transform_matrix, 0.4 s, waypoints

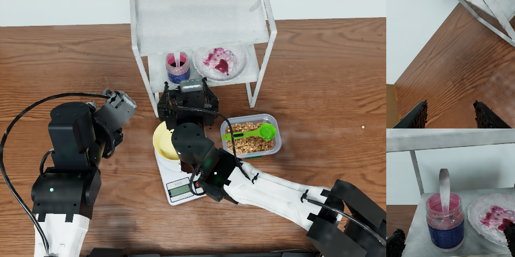R 381 74 269, 99 10 -8, 10 -99 -2, 74. L 319 253 281, 81 8 -58, -41 -64 -65, 35. Camera 33 40 911, 36 3 -93, -1 -100 -3
right matrix: 0.080 0.100 0.992 0.381 -0.009 -0.995 0.101 0.074 0.997 -0.017 -0.079 0.269; gripper: 0.074
left matrix: 0.420 -0.405 0.812 0.319 -0.765 -0.639 0.077 0.253 0.488 -0.654 -0.578 0.281; gripper: 0.035

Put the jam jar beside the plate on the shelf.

right matrix: 0.093 0.102 0.990 0.372 -0.003 -0.995 0.102 0.069 0.996 -0.012 -0.092 0.265; gripper: 0.075
left matrix: 0.420 -0.405 0.812 0.319 -0.765 -0.639 0.076 0.253 0.488 -0.654 -0.578 0.281; gripper: 0.036
